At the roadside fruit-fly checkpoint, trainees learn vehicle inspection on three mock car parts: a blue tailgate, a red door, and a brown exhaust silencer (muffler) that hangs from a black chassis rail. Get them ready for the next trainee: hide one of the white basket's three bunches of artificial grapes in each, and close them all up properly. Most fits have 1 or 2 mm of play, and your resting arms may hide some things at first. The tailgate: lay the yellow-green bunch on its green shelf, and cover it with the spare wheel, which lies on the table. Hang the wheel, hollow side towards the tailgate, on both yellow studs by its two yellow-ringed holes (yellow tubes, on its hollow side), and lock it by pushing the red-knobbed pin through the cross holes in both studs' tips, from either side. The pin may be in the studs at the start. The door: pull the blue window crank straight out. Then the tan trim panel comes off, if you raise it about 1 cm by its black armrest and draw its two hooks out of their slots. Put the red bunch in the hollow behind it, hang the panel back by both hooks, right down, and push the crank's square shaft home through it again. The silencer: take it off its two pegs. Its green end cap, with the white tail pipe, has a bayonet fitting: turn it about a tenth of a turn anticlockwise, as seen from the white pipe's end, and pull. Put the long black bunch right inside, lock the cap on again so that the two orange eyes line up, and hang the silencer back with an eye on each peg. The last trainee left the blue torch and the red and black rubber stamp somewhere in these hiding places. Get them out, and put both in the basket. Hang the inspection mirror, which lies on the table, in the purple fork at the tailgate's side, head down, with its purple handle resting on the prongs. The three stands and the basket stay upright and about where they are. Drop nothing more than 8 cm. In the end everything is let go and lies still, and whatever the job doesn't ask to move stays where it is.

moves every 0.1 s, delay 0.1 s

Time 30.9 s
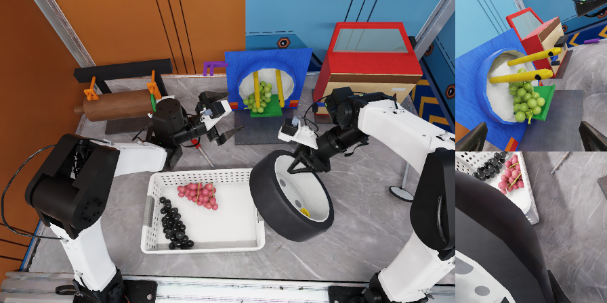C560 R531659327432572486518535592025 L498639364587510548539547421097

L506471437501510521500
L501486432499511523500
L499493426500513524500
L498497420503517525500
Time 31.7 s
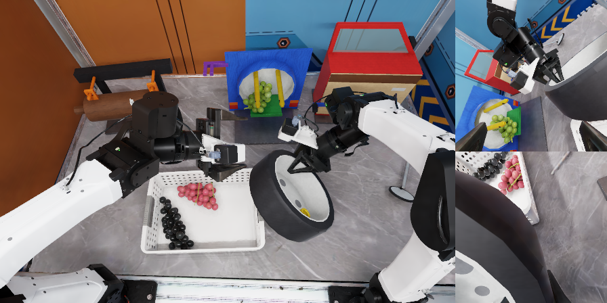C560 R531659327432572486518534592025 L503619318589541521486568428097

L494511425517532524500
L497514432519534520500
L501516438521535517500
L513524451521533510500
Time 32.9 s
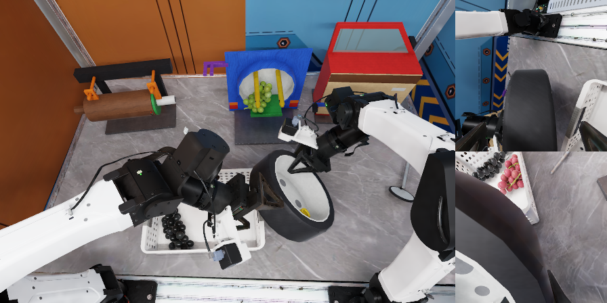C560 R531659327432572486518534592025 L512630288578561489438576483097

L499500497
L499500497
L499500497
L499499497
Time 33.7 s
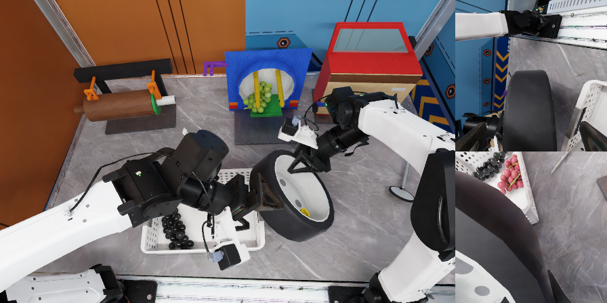C560 R531659327432572486518534592025 L511629287579561489438577483097

hold
hold
L513508499500498501500
L526516498500497501500
L536522498499495502500
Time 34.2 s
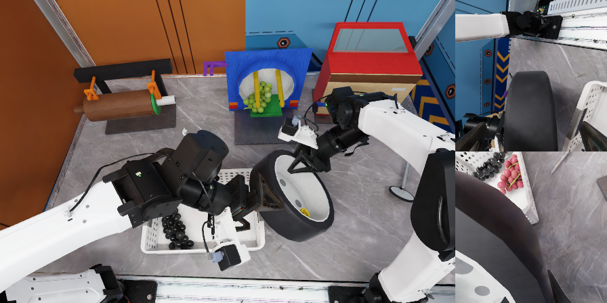C560 R531659327432572486518534592025 L513630286579560488439577483097

L539528502499492503500
L527520507500491502500
L516510510501492501500
L507503511502493500500
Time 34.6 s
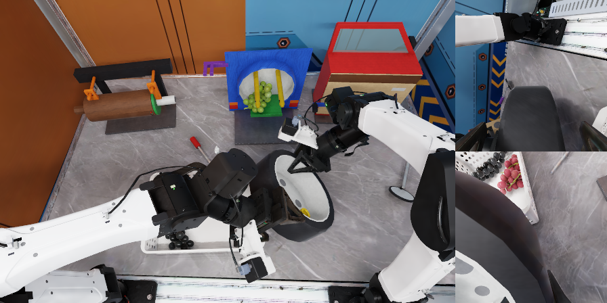C560 R531659327432572486518534592025 L522636283578561488438576481097

L505502510502495501500
L504503508501496501500
L503504507501497502500
L503503505501497501500
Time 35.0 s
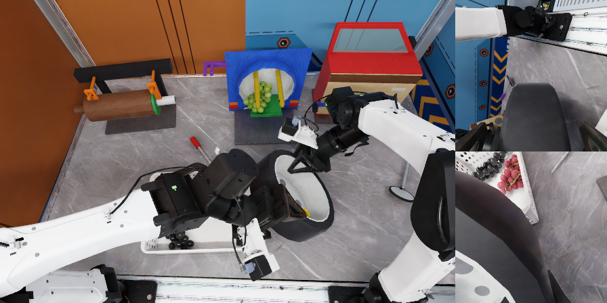C560 R531659327432572486518534592025 L523637285578561491438576480097

L502502504
L502498502501499500460
L502498500500500500460
L501498499500501500460
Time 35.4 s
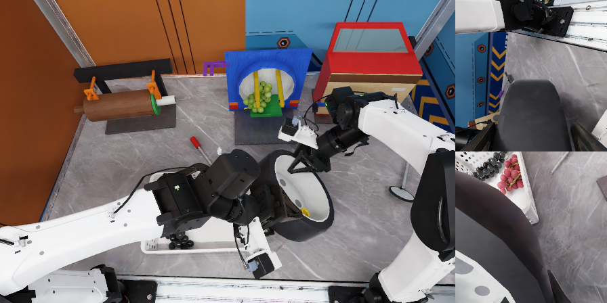C560 R531659327432572486518534592025 L523637286578562493438576479068

L501499499500501500460
L501499499500501500460
L501499499500501500460
hold
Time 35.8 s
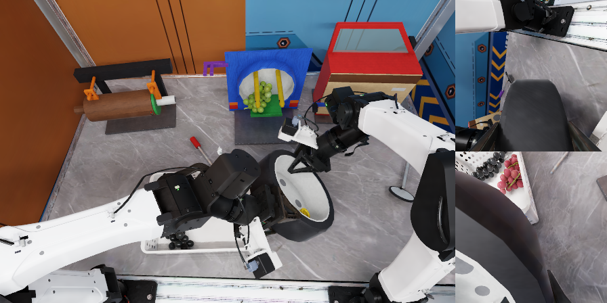C560 R531659327432572486518534592025 L523637286578562493438576479068

hold
hold
hold
R500500500500500500524
R500500500500500500524
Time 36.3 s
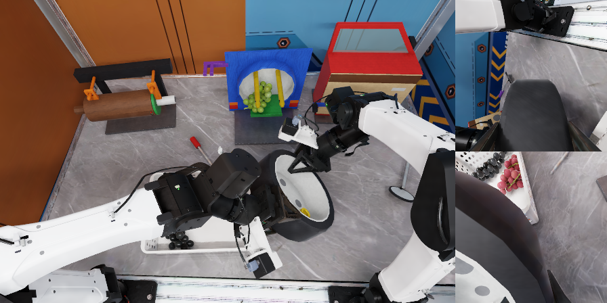C560 R531659327432572486518534592026 L523637286578562493438575479068

R500500500500500500521
L501492501501500497490
L502487502502500495490
L502487502502500495490
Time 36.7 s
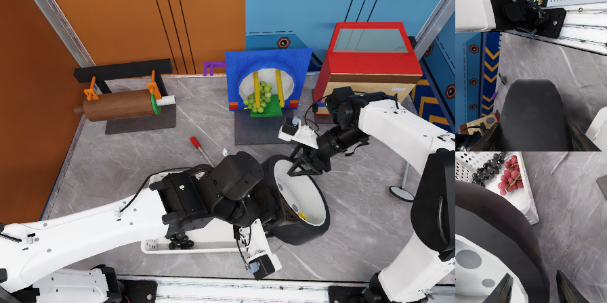C560 R531659327432572486519535592048 L523640285575565491435572477068

R509493502 L502487503502500495490
R518486504500500499500 L502488502502500495490
R525478505 L502489501502500496490
R529477504 L502493500501500497490
R529477501 L501498500
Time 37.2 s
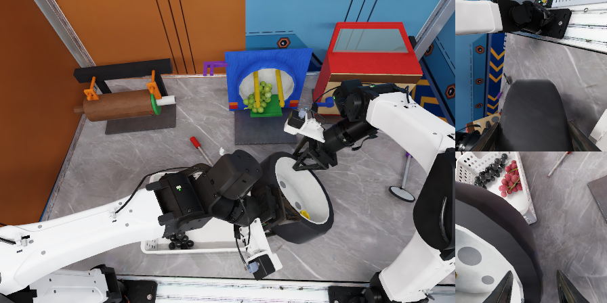C560 R535653329432572488520533592048 L523637285578563492437575479068

R527478498498497499500
R519488496497497499500 L500502500
R512500493496497499500 L499503500
R506510492495497498500 L499503500
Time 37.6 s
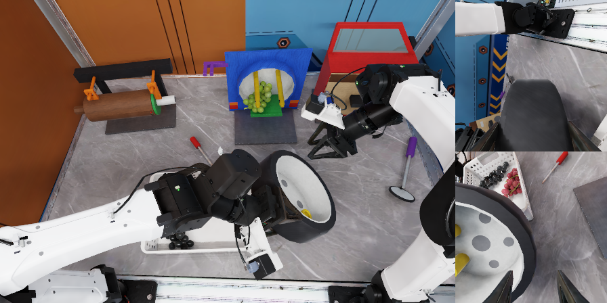C560 R541643331431572491520531593048 L524637286578562493438576479068

R504511494496498498500 L499503500
R504512496496498498500 L499503500
R504512497496499498500 L499503500
R504512497496499498500 L500503499
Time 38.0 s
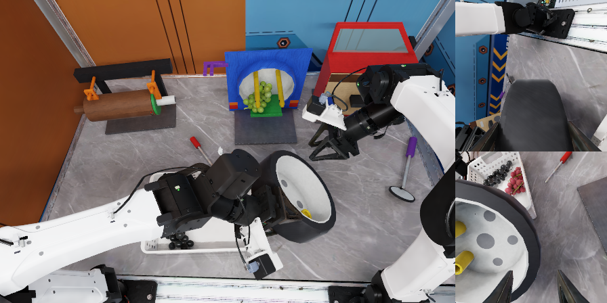C560 R542643330431572489518532593048 L524637285578562493438576479068

R504511498497499498500 L500503499
R504508499 L499502500
R503504499 L499502500
R502502500 L499502500
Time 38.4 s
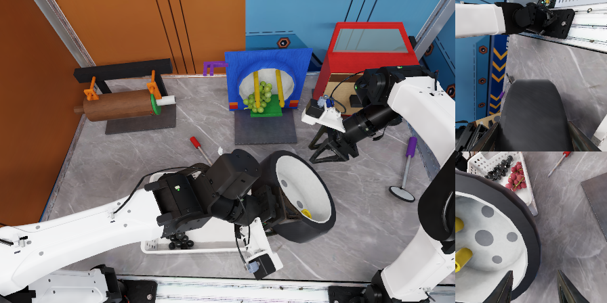C560 R543646330432572486518534592048 L524637285578562493438576479068

L500502499
L499502500
L499502500
L499502500
L500502499
L500502499
L499502500
L499502501
L499502500
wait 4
R515505508494509494485 L503490523490493497490
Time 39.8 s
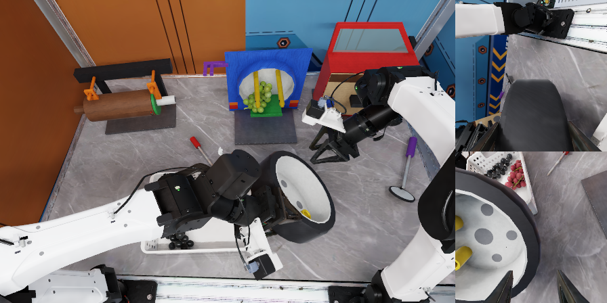C560 R543646329432572486518534592048 L524637285578562492438576479068

R531510515488518487485 L506479546479485493490
R544513521483526482492 L504467568471479490490
R550511524483530479500 L503456575468477487490
R551508520483531479500 L497451570466479485490
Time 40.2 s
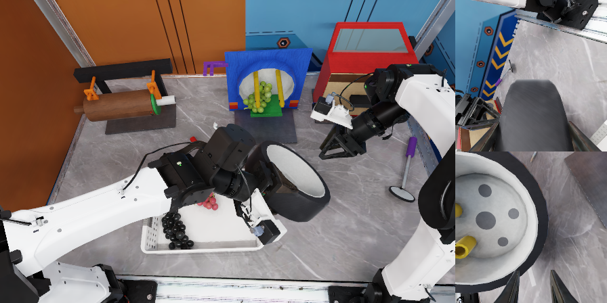C560 R554651334439579489540542581034 L523633305583556496450571450068

R552508517483532478500 L493452563464480484490
R553508515483533478500 L488459557463479485490
R554508514483534478500 L484463554462478486490
R556507512484535479500 L484468550463477486490
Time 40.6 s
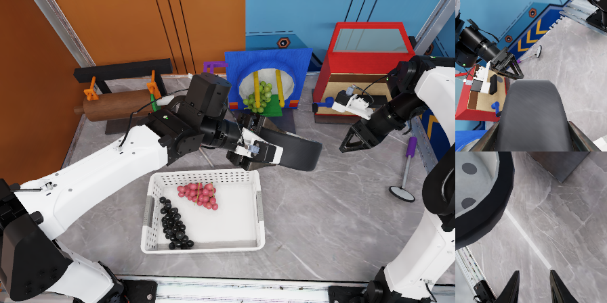C560 R570654339452588492570544556034 L519622327589545502476553419068

R558507512485535479500 L485469549464477485490
R559507508486536479500 L490485542465482484490
R559508506487536478500 L496499536467488482490
R559510502487536478500 L502516525471496483490
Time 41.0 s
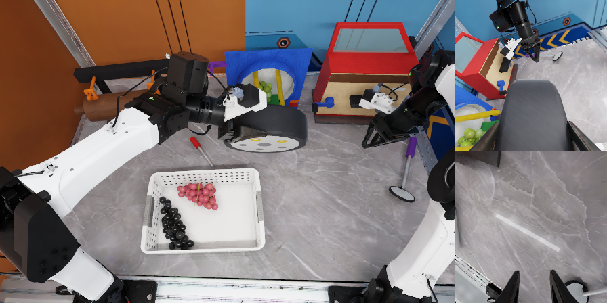C560 R586656341464593492590536526034 L514618340592537509499527404068

R560510502488536478500 L504529516474502484490
R561514500489537478500 L504521519482504488490
R562518498490537478500 L503504526491504491490
R562520496491537477500 L502489522498503493490
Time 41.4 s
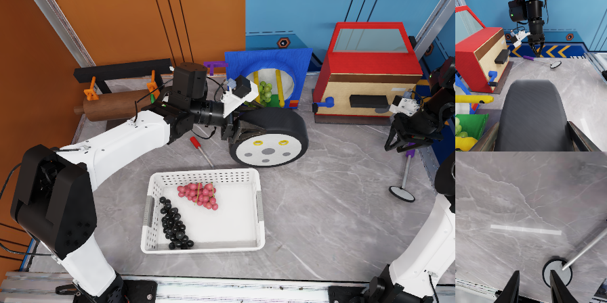C560 R605662339480597487597518484034 L514631347596529502503497400068

R562522498493536476500 L502478514503502494490
R545514502497526481500 L502479504503502495490
R528505506500516486500 L502484500502502496490
R514499509502508490500 L502486501502502497490
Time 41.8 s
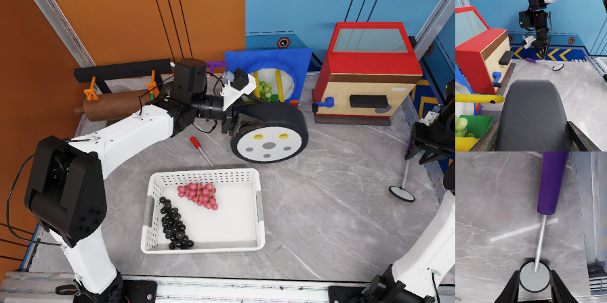C560 R619668335490598482590501456034 L514629351596526503503498400068

R508497509503504493500 L502487501502502497490
R507497510503502494500 L502488501502501497490
R506497510503501495500 L501492501
R505497509503501496500 L500497501
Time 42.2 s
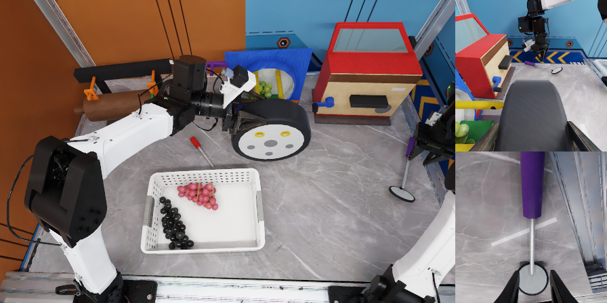C560 R621668336493598483588498453034 L515626351597524501502500400068

R502498507502500497500
R500499504
hold
hold
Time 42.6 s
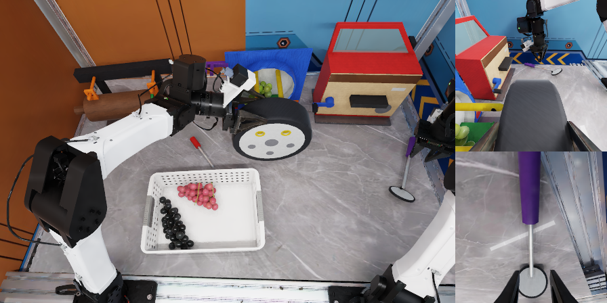C560 R621667338496599485588496453034 L515626351597523501501499400068

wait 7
L499501503
L499502506499500501490
L499503509
L500504510
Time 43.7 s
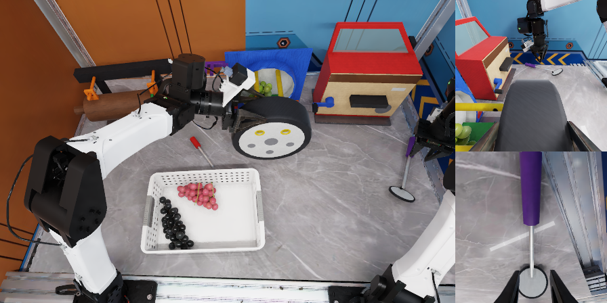C560 R621667338496599484588496453034 L515625352597523502502500400068

L500510509497501502490
L500514506496501502490
L500514506496501502490
L500512506497502502490
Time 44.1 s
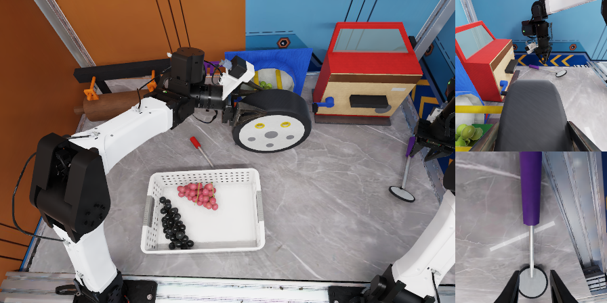C560 R621667338496599484588496453034 L515624355597522503503501400068

L501510506497502502490
L500509506498502502490
L500510505497502502490
L500511505497502502490
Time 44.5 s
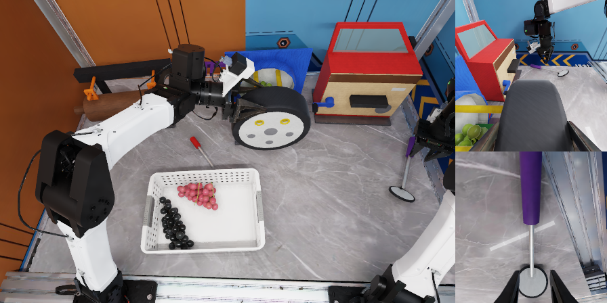C560 R621667338496599484588496453034 L515623358597523503503502400068

L500512506497502502490
L500512506497501502490
L500512505497502501490
L500511505497502501490
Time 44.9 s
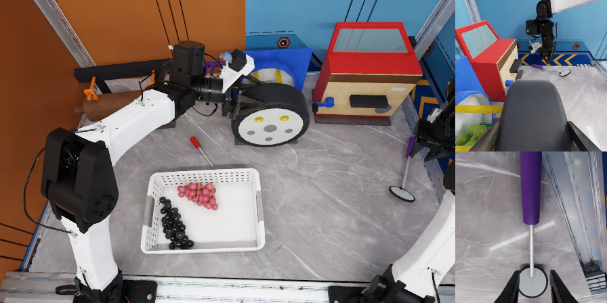C560 R621667338496599484588496453034 L514623360597523503503502400068

L501511506497502501490
L500511507497501502490
L500510509498500502490
L499510511
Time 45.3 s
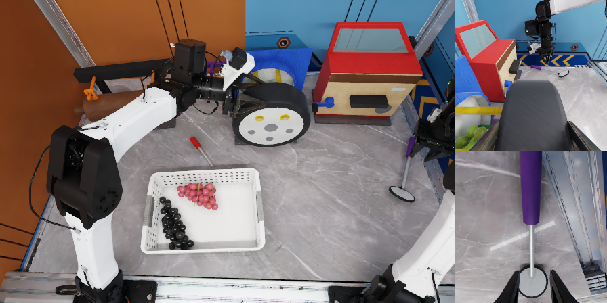C560 R621667338496599484588496453034 L515624361598522501501500400068

L498510512
L497510514
L497510517501498502490
L497510518502497502490
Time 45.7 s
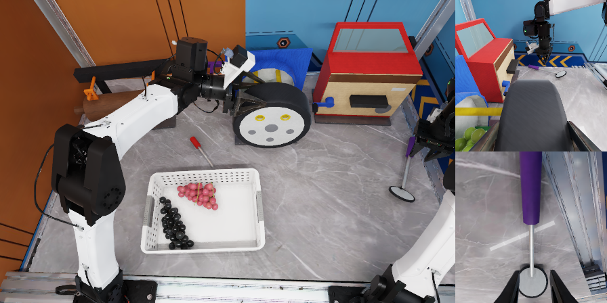C560 R621667338496599484588496453034 L515624362598522497498496400068

L500500500500500500490
L500500500500500500490
hold
hold
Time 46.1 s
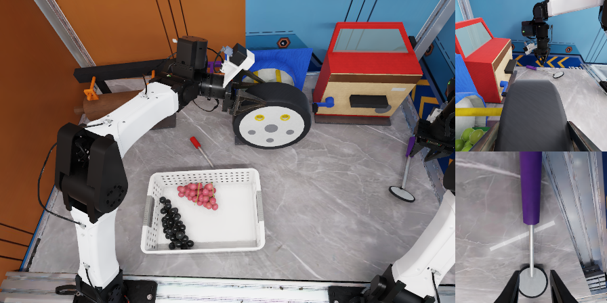C560 R621667338496599484588496453034 L515624362598521496497494400068

L500502498502498501490
L501503494503498501490
L500506493505496502490
L500505491506494503490
L499499493506495502490
L500494495506497501490
